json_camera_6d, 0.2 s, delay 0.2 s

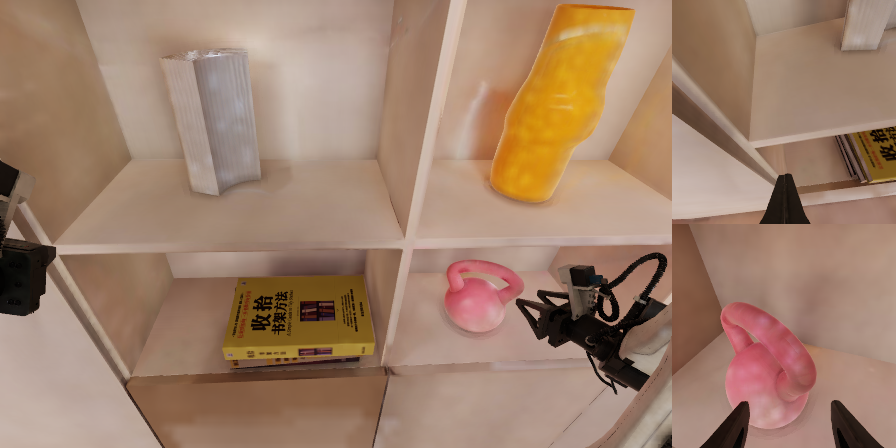R 395 152 691, -42 -35 84, 91 -19 38, 58. L -350 36 413, -6 -18 98, 98 16 8, 0. Camera 663, 3 -80 -60
{"right": {"position": [0.395, 0.152, 0.691], "rotation": [-0.030, -0.918, -0.396, 0.907, -0.192, 0.375], "gripper": 0.058}, "left": {"position": [-0.350, 0.036, 0.413], "rotation": [0.176, -0.970, -0.165, 0.983, 0.164, 0.085], "gripper": 0.000}}

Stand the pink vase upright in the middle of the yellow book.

{"right": {"position": [0.400, 0.140, 0.732], "rotation": [-0.060, -0.906, -0.418, 0.929, -0.204, 0.308], "gripper": 0.062}, "left": {"position": [-0.350, 0.036, 0.413], "rotation": [0.175, -0.971, -0.166, 0.983, 0.162, 0.084], "gripper": 0.000}}
